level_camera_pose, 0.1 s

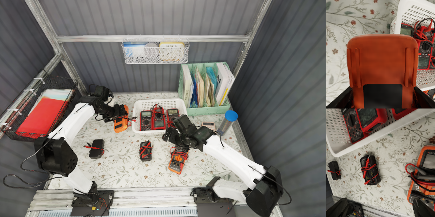R 40 700 347, -44 84 32, 82 52 -23, 87. L -255 692 504, 31 89 34, 92 -37 13, 76. Camera 873, 0 78 63, 100 0 0
R510675337456584532582552477087 L436673376531589534592463513076

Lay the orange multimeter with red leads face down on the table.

R519685331483596522591524465087 L429680381509595528598487512035
